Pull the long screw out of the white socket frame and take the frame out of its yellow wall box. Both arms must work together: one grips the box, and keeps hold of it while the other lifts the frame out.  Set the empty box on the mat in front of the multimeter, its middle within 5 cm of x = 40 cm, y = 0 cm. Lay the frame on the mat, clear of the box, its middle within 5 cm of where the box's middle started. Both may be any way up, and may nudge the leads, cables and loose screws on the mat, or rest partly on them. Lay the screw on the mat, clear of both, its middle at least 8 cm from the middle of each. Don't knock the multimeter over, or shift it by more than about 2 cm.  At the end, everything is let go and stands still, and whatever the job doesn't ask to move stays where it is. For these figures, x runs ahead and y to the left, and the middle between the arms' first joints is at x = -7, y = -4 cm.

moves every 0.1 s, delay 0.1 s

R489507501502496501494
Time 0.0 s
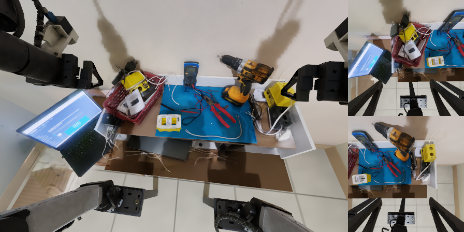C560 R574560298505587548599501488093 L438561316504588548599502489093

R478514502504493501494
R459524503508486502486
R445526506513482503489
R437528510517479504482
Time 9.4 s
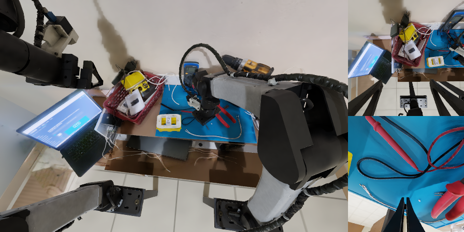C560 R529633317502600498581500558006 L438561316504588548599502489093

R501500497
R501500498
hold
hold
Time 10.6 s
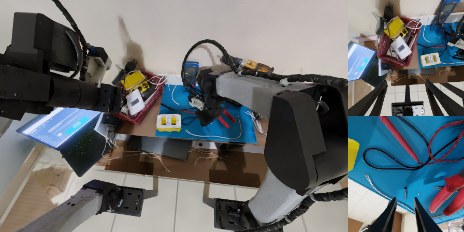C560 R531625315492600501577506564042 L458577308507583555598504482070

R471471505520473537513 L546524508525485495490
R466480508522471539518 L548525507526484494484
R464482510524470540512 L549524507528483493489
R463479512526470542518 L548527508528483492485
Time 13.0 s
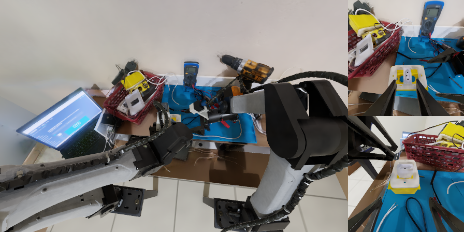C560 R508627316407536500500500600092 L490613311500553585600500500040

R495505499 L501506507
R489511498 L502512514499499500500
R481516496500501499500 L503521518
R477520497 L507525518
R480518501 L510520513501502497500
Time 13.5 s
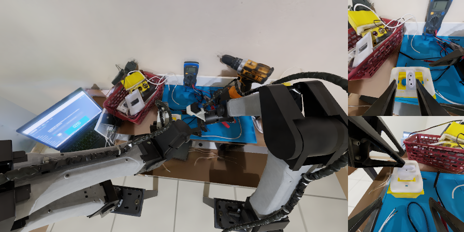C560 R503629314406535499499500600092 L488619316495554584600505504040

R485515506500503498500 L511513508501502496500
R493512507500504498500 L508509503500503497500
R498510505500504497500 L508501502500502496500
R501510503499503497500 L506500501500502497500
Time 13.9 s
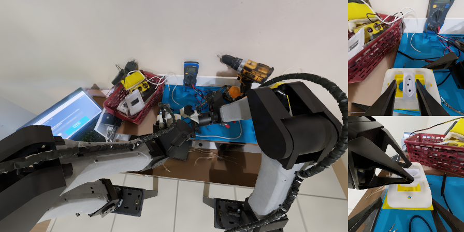C560 R499631315406534500499500600092 L489623318496553585600503503040

R502510502499503497500 L505501500499502497500
R502509502499502496494 L505501500499502498494
R502510501499502496494 L504502500499502498494
R502509500499502497489 L503501500499501498489
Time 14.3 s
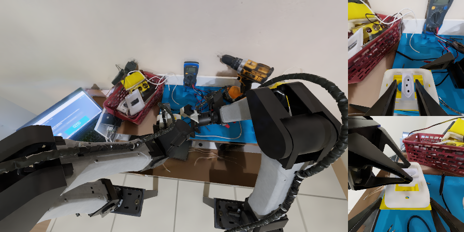C560 R499632316406535501501500600086 L490623318497553585600502502032

R501506500499501498489 L502501500499501499489
R501503500499500499489 L501501500499500499489
R500501500500500499489 L501500500500500500489
R500499500500500500489 L500500500500500500489
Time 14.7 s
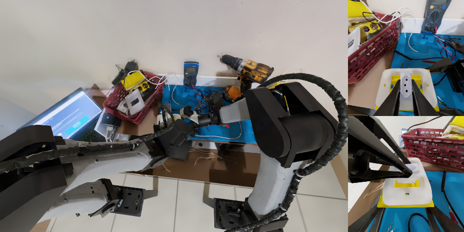C560 R499634315407537501502501600071 L490623318498554584600501502022

R500498501500500500489 L500500500500500500494
R500498500500500500489 L500500500500500500494
R500498500500500500489 L500500500500500500494
R499498500501500500494 L500500500500500500504
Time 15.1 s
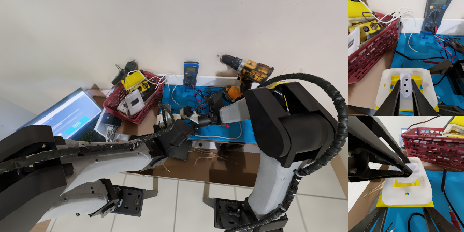C560 R500634316407537502502501600065 L490623318498554584600501501022

R499498501501500500494
R500498500501500500494 L500495500
R500498500500500500504 L500490500
L499483500
L499475500
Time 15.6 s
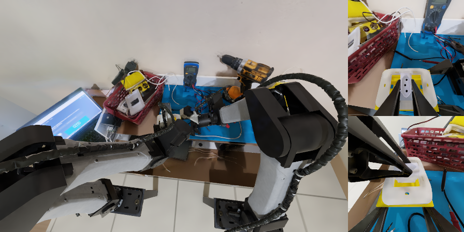C560 R500634316407537502502501600065 L490623318498554584600502501022

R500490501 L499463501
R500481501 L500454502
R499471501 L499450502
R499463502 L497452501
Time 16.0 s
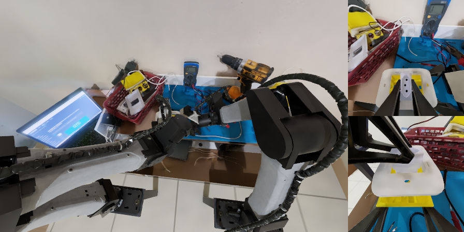C560 R500631315408538501502503600065 L491612318499553585600499501017

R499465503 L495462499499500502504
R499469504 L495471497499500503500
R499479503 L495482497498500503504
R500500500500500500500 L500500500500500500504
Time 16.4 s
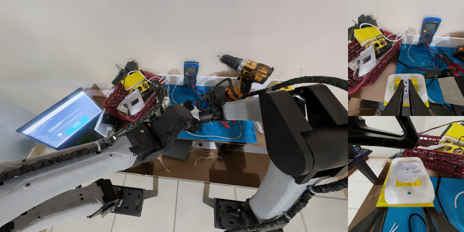C560 R500624315408538502502502600065 L490603318498554584600500502010

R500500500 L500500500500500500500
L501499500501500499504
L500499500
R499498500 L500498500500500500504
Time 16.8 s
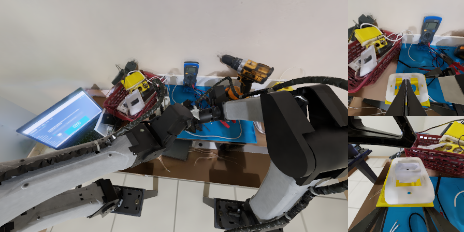C560 R500624315408539502503502600065 L490603318498554584600500502001

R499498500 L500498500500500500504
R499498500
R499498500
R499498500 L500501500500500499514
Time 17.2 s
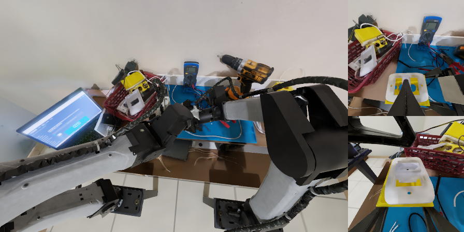C560 R500624315408539502503502600065 L490603318498554584600500502000

R500498499 L500504501499500498509
R500498499 L500509502498500497517
R500498499 L501513502498500497511
R499498499 L502517501498500497519
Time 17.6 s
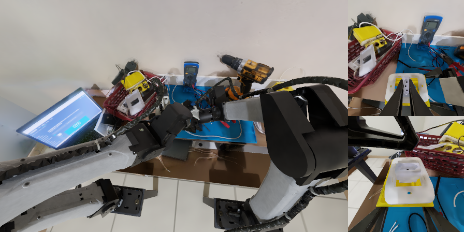C560 R500624315408539502503501600065 L490605319499555583600499502020

R499498500 L503518501498500496512
R500498500 L502518502499499496507
L502518502500499496500
L502516501500499496500
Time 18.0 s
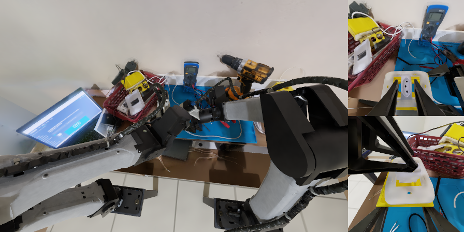C560 R500624315408538502502501600065 L490611319499558582600499502032

L502512501501500496500
L502505502501500496500
L502502502502500497500
L501501501
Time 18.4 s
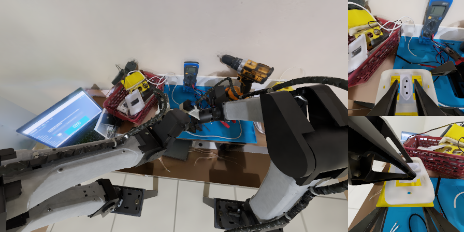C560 R500624315408538502502501600065 L490614319500557582600497502032

hold
hold
hold
L500502500
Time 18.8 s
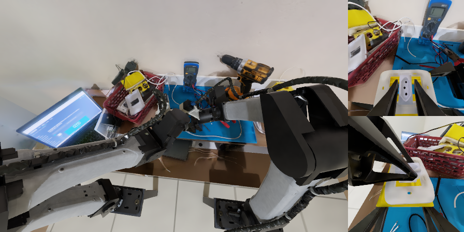C560 R500624315408538502502502600065 L490614319501557582600496502032

L500503500
L500503500
L499504499
L499504499
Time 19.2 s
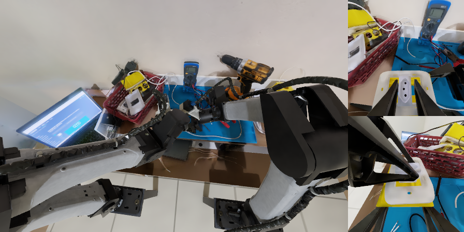C560 R500624315408538501502502600065 L491614320502556583600495502032

L499504499
L498504499499500501491
L498503498499500502491
L498503498498500501482
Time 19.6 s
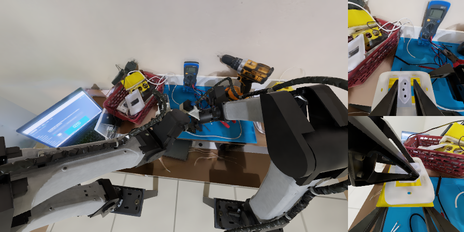C560 R500624315408539501503502600065 L491614320501556583600495502025

L499503498498500501484
L499503498498500501485
L499503498499500501491
L499502499499500501491
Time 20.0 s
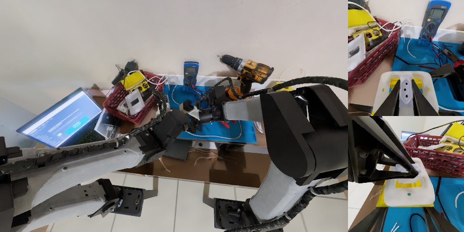C560 R500624315408539501503502600065 L491614320501556583600495502022

L499498499499500501491
L499494499
L498487499
L498480499
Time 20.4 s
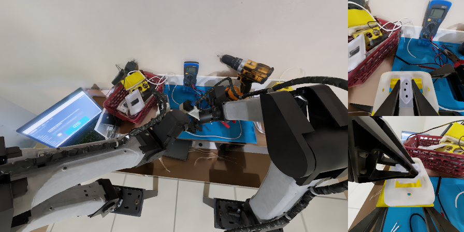C560 R500624315408539501503502600065 L490614320501557582600495503022

L497471499
L498463501
L500461503502500498490
R501503498 L501461505504500497490
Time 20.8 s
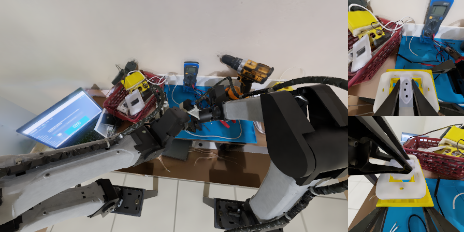C560 R499623316407537502502501600065 L489610318499560580600499502022

R501503498 L501469505504500497490
R501503498 L501476505505500497490
R501503498 L503478506505500496490
R501503498 L505477507506500495490
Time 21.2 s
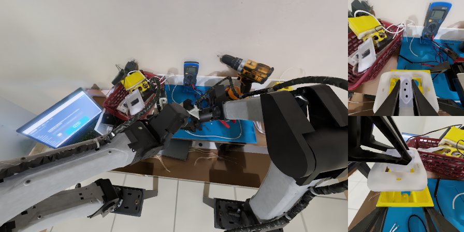C560 R499623316407537502502501600065 L488608317498561579600500502022

R501503498 L505477508506500495490
R501503498 L505476508507499495490
R501503498 L505478508506499495490
R501503498 L504484506505499496490
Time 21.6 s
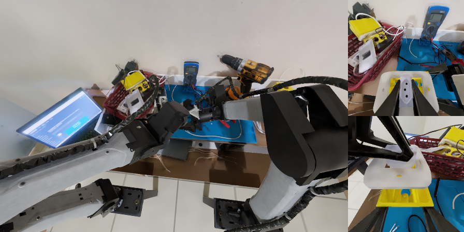C560 R499623316407537502502501600065 L489604318500560580600497502022

R501503498 L502492504503499498490
R501502499 L500497502
L499498502
L499499501
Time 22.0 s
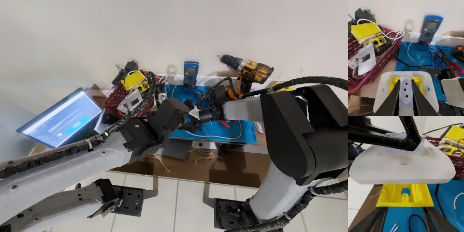C560 R499624315407538502502501600065 L489602319501558582600496502022

hold
hold
hold
hold
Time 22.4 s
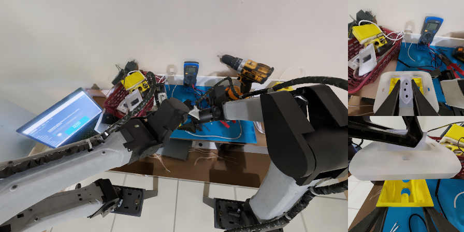C560 R500624315408538502502502600065 L489602319500557582600496503022

hold
R503495509499506500500 L500500500500502501490
R506491519499512499500 L500500500500504502490
R511485535500523499500 L501501500500506502490
R515480550501532498500 L501502499499507502490
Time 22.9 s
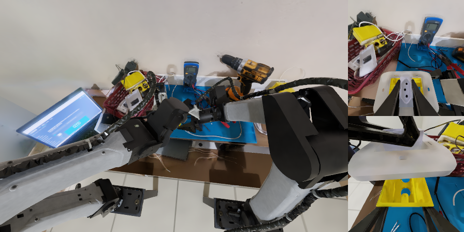C560 R500623317409540508510504599065 L489601320501556583600497501022

R518483558502539498500 L501504497498509502490
R518485563502543498500 L501507496497509503490
R519490563503545499500 L501510495497510504490
R520491563503547499500 L502510495497510504490
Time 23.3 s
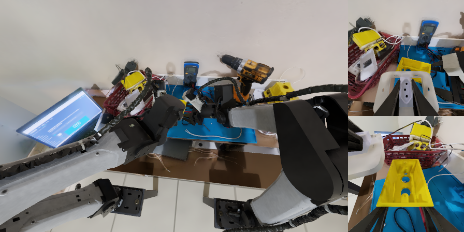C560 R506621331420545539546505589065 L489599321505555583600498496022

R517501557505543499500 L501520493497508503490
R515512551505539500500 L501528493497506501490
R513526537505528501500 L500541491497504501490
R511536524504518501500 L501549491497503500490
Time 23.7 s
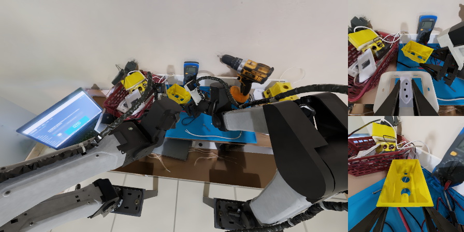C560 R510625343440547565574502567065 L488604319507556582600501491022

R508526516505511501500 L502555491498503500490
R503511513507506502500 L503556491498503499490
R501503510506504501500 L504548493500502498490
R500503508504503501500 L506540495501502496490
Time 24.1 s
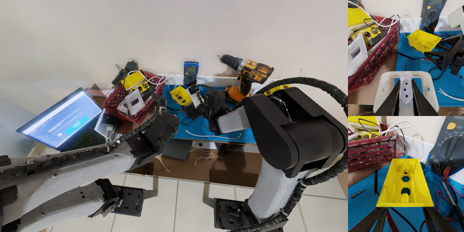C560 R512631345445546569579502562065 L486622317505559580600504491022

R500502506503502501500 L507527497502502496490
R499502506503502501500 L506519498501502496490
R499502506503502501500 L505510498501502496490
R499502506503502501500 L504508496500502497490
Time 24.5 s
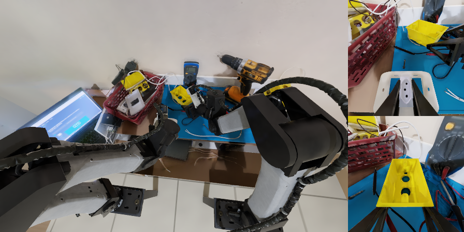C560 R512632346445546570579501561065 L487627318507557582600501491022

R499501505503501501500 L501510494
R499501503 L500512493497502501490
R500500502 L499513492497502501490
L498514492496502502490
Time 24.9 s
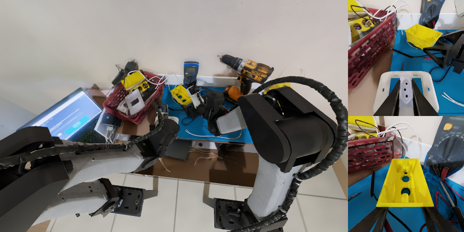C560 R512632347445543572580501560065 L488626318508555583600500491022

L499512492496502502490
L501508495
L501504496
L500504497
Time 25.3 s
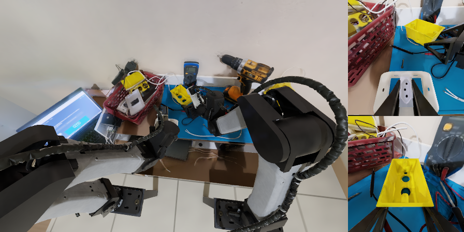C560 R512632347445543572580501560065 L488629317509557581599501489022

L499502498
hold
hold
hold
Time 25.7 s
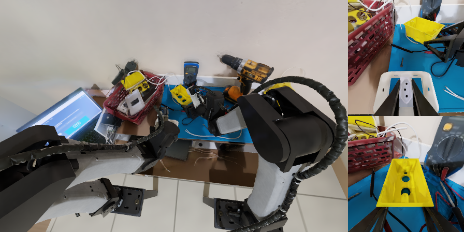C560 R512632347445543572580501560065 L488629316509558581599501489022

hold
hold
hold
R500500501500500500521 L500500500501499500519
R500500500500500500521 L500500500501499500519
